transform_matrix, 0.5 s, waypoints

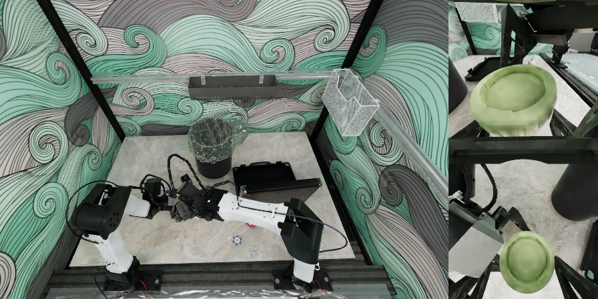R 254 91 134, 52 34 -78, 56 -83 1, 95. L 261 99 81, -1 -99 -12, -100 1 1, 80. Camera -114 -41 868, 65 1 -76, -1 -100 -2
right matrix: 0.644 0.564 0.517 0.254 0.448 -0.826 0.343 0.091 0.620 0.011 -0.784 0.134; gripper: 0.095
left matrix: 0.005 -1.000 -0.014 0.261 -0.118 0.014 -0.993 0.099 0.993 0.006 -0.118 0.081; gripper: 0.080

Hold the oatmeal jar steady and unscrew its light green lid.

right matrix: 0.634 0.566 0.527 0.252 0.447 -0.824 0.347 0.090 0.631 0.016 -0.775 0.138
left matrix: 0.108 -0.994 -0.012 0.250 -0.141 -0.004 -0.990 0.101 0.984 0.108 -0.140 0.070; gripper: 0.093
